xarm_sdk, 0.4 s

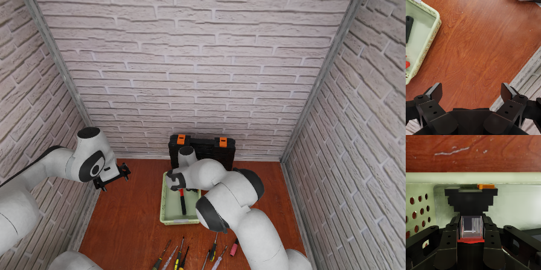R 527 24 37, 0 0 -100, -100 -7 0, 26. L 370 326 314, 0 0 -100, -57 82 0, 85. Camera -121 -52 1157, 69 0 -73, 2 -100 1
right.set_servo_cartesian([527.3, 24.4, 37.5, 179.9, -0.1, -85.7])
right.set_gripper_position(259)
left.set_servo_cartesian([370.0, 325.6, 313.6, 179.8, 0.1, -145.2])
left.set_gripper_position(850)

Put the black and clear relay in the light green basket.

right.set_servo_cartesian([529.3, 25.3, 33.1, 179.9, 0.1, -86.5])
right.set_gripper_position(0)
left.set_servo_cartesian([370.0, 325.5, 313.6, 179.7, 0.0, -145.2])
